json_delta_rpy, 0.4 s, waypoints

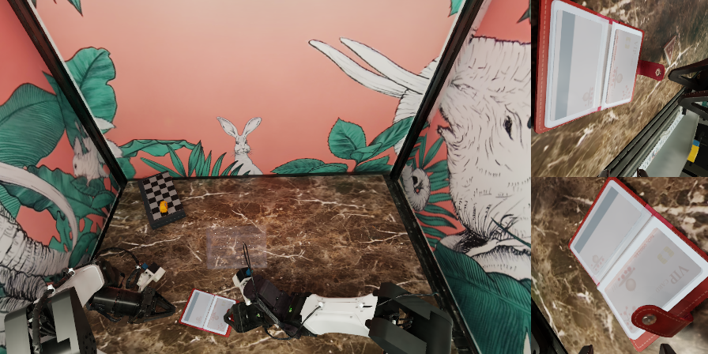R 167 78 70, 15 72 -68, 41 -67 -62, 39. L 178 247 96, 0 -80 -60, 1 -60 80, 15. Camera -91 -18 893, 69 0 -73, -2 -100 -2

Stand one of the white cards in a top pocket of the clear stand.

{"right": {"position": {"x": -1.3, "y": -18.1, "z": -15.3}, "rotation": {"roll": -10.1, "pitch": -18.2, "yaw": 23.3}}, "left": {"position": {"x": 0.1, "y": -0.1, "z": 0.2}, "rotation": {"roll": 0.0, "pitch": -0.1, "yaw": 0.0}, "grip": 0.17}}
